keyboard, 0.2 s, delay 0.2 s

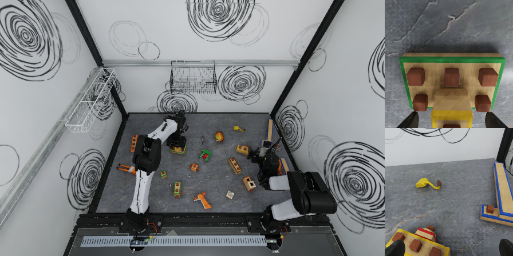R 389 789 495, 8 28 96, 100 3 -9, 92. L -88 840 532, 0 100 -1, 98 0 -19, 64. Camera 886, 0 77 64, 100 -1 0

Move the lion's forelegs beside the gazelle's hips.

L> x5
